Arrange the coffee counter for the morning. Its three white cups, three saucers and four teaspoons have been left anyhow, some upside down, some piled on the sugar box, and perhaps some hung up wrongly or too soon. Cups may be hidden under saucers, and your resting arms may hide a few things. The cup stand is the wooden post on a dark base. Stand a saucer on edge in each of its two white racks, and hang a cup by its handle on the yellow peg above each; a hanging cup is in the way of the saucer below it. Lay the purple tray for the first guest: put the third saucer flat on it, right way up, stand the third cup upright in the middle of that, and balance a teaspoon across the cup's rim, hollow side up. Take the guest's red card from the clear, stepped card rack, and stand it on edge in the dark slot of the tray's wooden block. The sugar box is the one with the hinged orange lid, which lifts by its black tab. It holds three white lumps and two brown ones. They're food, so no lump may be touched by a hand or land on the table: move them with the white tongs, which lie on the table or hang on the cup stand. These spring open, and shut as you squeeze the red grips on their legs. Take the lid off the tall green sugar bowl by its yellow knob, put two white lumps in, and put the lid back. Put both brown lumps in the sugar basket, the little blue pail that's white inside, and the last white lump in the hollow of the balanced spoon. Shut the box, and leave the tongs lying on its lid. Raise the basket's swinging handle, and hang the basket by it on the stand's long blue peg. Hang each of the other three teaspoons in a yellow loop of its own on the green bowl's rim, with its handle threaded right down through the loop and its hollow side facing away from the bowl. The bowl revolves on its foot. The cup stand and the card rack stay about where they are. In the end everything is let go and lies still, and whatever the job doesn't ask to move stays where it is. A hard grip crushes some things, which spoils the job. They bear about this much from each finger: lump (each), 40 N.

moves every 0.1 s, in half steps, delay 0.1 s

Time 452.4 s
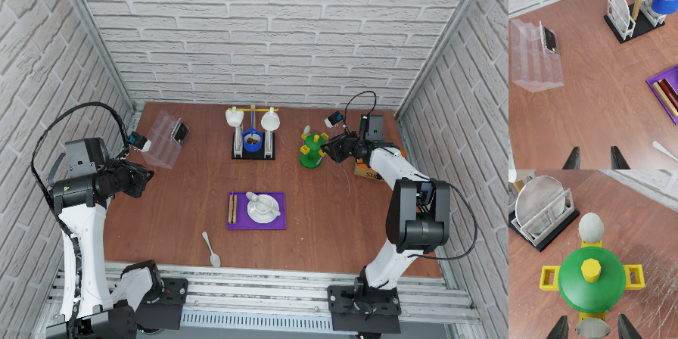C557 R562696406456566560580500560040 L430668355530573561586508449024

R539438418494502502500 L560608432499618563500
R544430389490512501500 L554608434499614561500
R545430366488522502500 L549610436497608562500
R540432349484528501500 L543610438497602562500
R541436346481532500500 L538610442497600562500
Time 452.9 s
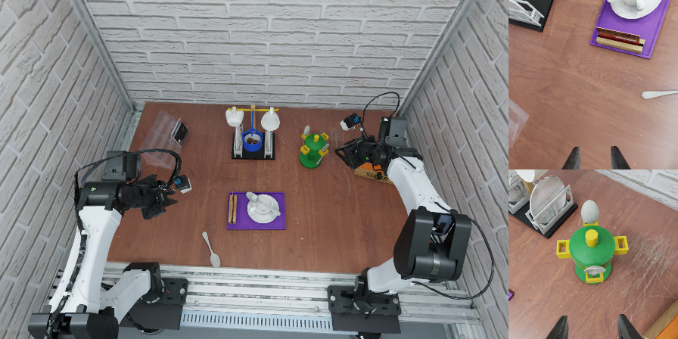C557 R570683390461567562584500554040 L443686344539585536523528407024

R541442348481536500500 L535608447498596559500
R541454346479536500500 L535608451500594559500
R539458353479534500500 L537608452502594558500
R536458362482532502500 L537606452504594558500
R530456398489528499500 L533600454503592554500
